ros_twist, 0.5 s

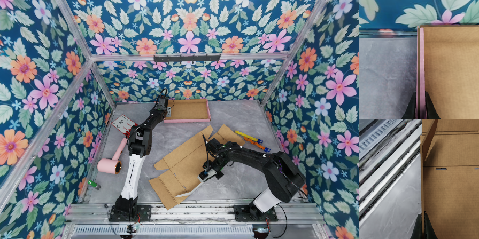R 145 -69 59, -40 51 -76, 79 62 0, 4. L 649 176 25, 70 0 -71, 1 -100 1, 10. Camera -107 50 910, 61 1 -79, 0 -100 -2

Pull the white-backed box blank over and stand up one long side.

right_twist: {linear: {x: 0.000, y: 0.000, z: 0.000}, angular: {x: 0.00, y: 0.00, z: 0.00}}
right_gripper: {position: 0.000}
left_twist: {linear: {x: 0.000, y: 0.001, z: -0.001}, angular: {x: 0.01, y: -0.01, z: 0.00}}
left_gripper: {position: 0.025}
